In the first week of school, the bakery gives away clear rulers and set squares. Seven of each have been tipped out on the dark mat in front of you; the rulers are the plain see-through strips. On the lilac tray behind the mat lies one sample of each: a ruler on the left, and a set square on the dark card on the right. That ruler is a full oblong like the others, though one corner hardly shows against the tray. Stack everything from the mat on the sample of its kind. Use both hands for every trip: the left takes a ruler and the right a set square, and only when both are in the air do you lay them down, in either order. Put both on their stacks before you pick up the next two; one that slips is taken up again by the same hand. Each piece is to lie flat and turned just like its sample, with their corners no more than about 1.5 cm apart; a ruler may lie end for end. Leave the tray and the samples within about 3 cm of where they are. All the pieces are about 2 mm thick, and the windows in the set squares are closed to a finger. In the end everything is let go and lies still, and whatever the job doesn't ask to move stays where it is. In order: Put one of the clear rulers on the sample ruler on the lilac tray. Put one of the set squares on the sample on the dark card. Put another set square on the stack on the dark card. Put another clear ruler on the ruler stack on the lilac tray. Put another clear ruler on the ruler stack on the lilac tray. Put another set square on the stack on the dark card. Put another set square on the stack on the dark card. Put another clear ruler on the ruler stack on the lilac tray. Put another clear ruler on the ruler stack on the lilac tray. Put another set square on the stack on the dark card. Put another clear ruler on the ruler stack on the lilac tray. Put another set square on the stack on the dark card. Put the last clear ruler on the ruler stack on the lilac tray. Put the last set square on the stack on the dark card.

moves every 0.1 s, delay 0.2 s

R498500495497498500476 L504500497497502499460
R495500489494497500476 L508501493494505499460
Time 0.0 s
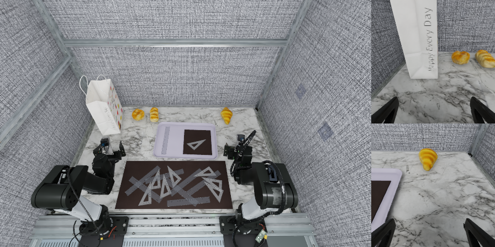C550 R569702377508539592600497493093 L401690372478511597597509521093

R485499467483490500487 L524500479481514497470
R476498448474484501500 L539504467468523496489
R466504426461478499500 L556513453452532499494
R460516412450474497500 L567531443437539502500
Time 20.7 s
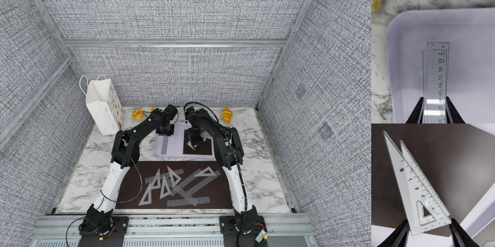C550 R512715384492600499526501403054 L469717404493595529599509494027

R497501497 L503488508504501496490
R497500497 L503488508504501496490
R497500497 L503489508504501496490
R498500497 L502488507503501497490
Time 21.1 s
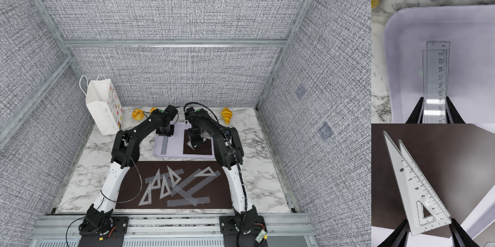C550 R512716384492600499525501403054 L469718403493595529599509494027

R499499498 L502488506503501497490
L502489504502501498490
L502489504503501498490
L502489503
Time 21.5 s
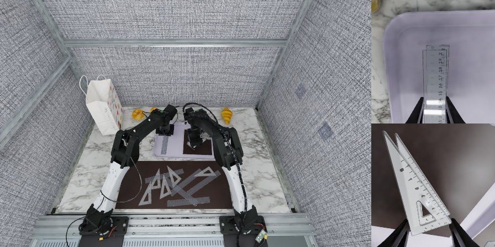C550 R511716384493600498525500403054 L469718404495595530600507494027

L502489503
L501492501
L500497500
hold
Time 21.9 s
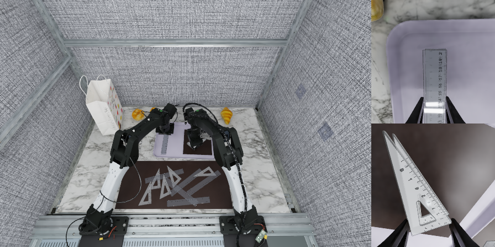C550 R511716383493600498525500403054 L470716406497595532600506493027

L499503499
L500503499
L500503499
L499503499
L499503499
L500503499
L500502499
hold
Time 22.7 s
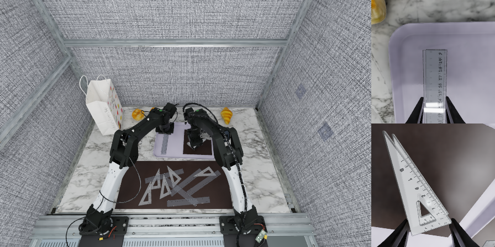C550 R511716383493600498525500403054 L470715406497595532600506493027

hold
R500500500500500500516 L500502499499500501518
R500500500500500500516 L500502500499500501518
R500500500500500500512 L500501500499500501513
hold
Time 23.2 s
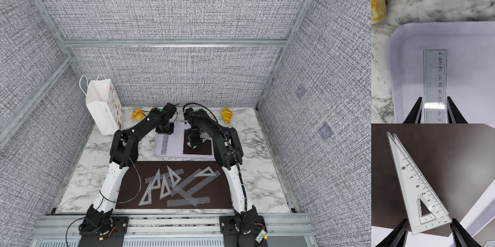C550 R511716383493600498525500403063 L470715406497595532600506493037

L500502500
L499505499
R500494500 L499501498
R500488500 L499495499
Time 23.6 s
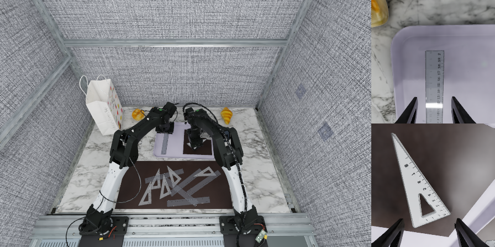C550 R511716383493600498525500403069 L470714406497594533600505493043

R501472500 L500477499500500500500
R502459498 L500463498
R517462492499503499500 L509467484498504500500
R533472485498506498500 L516477470496509501500
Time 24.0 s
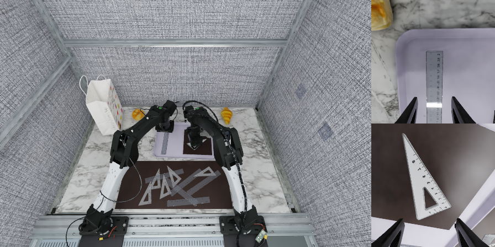C550 R510710385492600499525501403069 L470709406498594534600505493044

R560484474497511496500 L529495445492516503500
R579484473500515496500 L545494429493523501500
R588482476504517497500 L557484423496527498500
R587483482508517496500 L562479427499528495500
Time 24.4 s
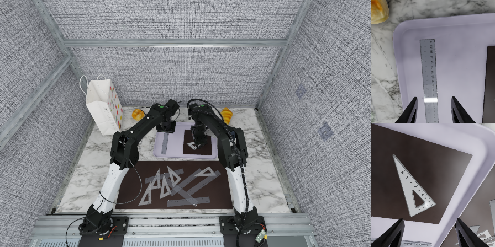C550 R520706379495600494519495402069 L474706397497596528598508485044

R569488488508512496500 L561481431499527494500
R554493491507508496500 L557488431497527496500
R532495497506503497500 L555492429496527497500
R515496499505500497500 L553493427495527498500
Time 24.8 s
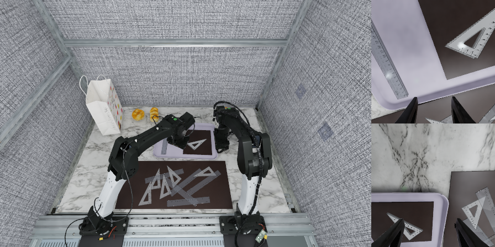C550 R547702371496600495498495400069 L493703372504597523589506456044

R507495501505498498500 L551493424495527499500
R505494500504498498500 L550493423494526500500
R505494499504499498500 L545504433495523500500
R505493499504499498500 L539521441495521502500
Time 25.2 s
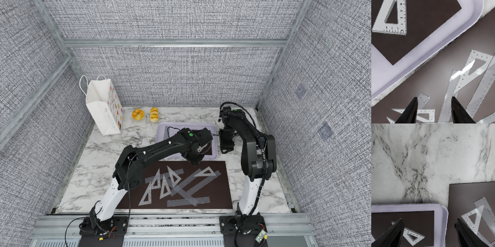C550 R552703371497600497495497400069 L512702349510598517573504431044

R504494500503499498500 L520542461495514504500
R503496501 L510550479496508504500
L503543494497503501500
L503535500
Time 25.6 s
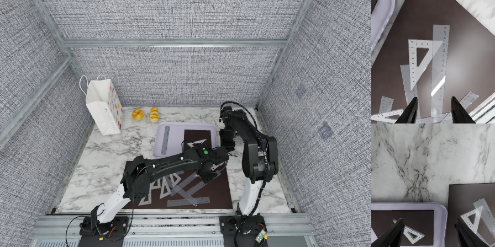C550 R553701370498600500496500400069 L524707330512599511556502417044

L504525500
L504518500
L503513500
L501511499
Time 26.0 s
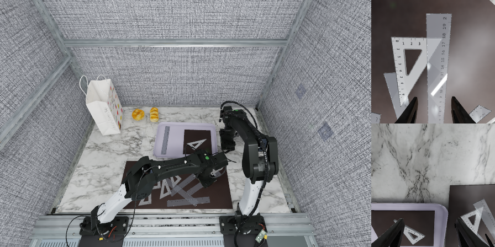C550 R553701371499600500497500400069 L524715330511599510555502416044

L499511499
L498511498
L498511498
L497509498
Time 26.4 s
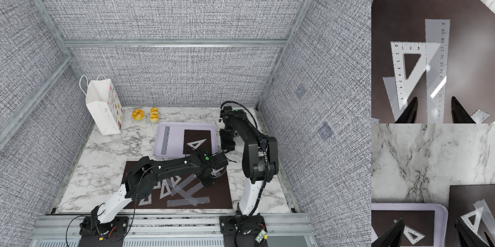C550 R553701371499600500497500400069 L526716330513599511555502416044

L498506499
L499502500
hold
hold
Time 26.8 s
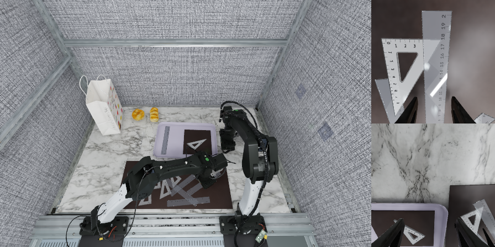C550 R553701371499600500497500400069 L525719329512599509554501416044

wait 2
L502505500
L503510499
L503513499
L502514499
L501510498
